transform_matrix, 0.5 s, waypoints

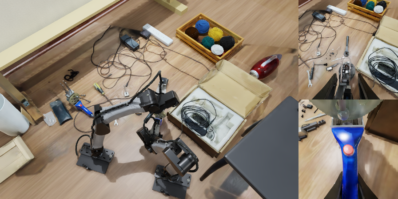R 219 -67 25, 71 3 -71, 2 -100 -3, 24. L 311 -69 310, 75 7 -66, 8 -100 -1, 42. Camera -264 -190 1260, 48 16 -86, 29 -96 -1
right matrix: 0.708 0.017 0.706 0.219 -0.010 -0.999 0.033 -0.067 0.706 -0.030 -0.708 0.025; gripper: 0.024
left matrix: 0.660 0.082 0.747 0.311 0.046 -0.997 0.069 -0.069 0.750 -0.012 -0.662 0.310; gripper: 0.042

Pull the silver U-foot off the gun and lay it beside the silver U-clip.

right matrix: 0.717 0.023 0.697 0.217 -0.001 -0.999 0.033 -0.067 0.697 -0.024 -0.717 0.023; gripper: 0.000
left matrix: 0.661 0.083 0.746 0.311 0.043 -0.996 0.072 -0.066 0.749 -0.015 -0.662 0.310; gripper: 0.000
